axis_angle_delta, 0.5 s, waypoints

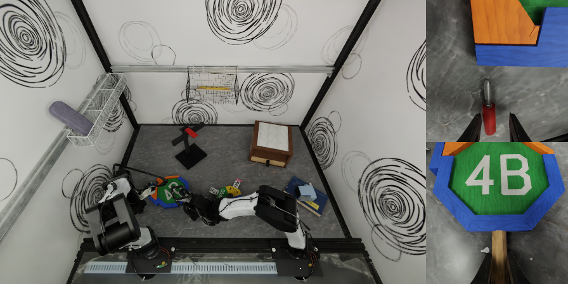R 188 161 19, 42 54 -73, 79 -61 -1, 16. L 164 402 24, -6 3 -100, -60 -80 1, 34. Camera -137 52 894, 64 -1 -77, 0 -100 1

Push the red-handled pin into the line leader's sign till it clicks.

right position: 0.0 0.0 -0.1; rotation: -0.58 -0.47 0.67 0.2; gripper: 0.0
left position: 0.0 0.6 -0.1; rotation: 0.92 0.26 0.29 1.8; gripper: 3.4
